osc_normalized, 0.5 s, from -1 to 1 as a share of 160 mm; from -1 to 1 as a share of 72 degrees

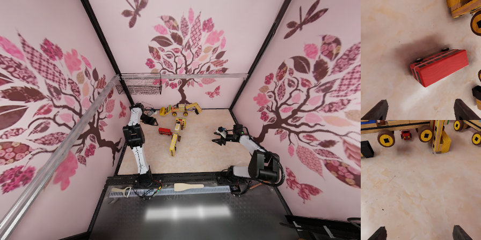R 280 -224 135, 39 77 -50, 89 -45 0, 68. L 436 295 134, 10 -48 -87, -49 -78 38, 69. Camera -140 80 871, 64 -3 -77, -4 -100 0

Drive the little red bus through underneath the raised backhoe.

[0.000, 0.000, 0.000, 0.000, 0.000, 0.000, -0.50, 0.021, 0.080, -0.411, -0.052, 0.199, 0.191, -0.48]
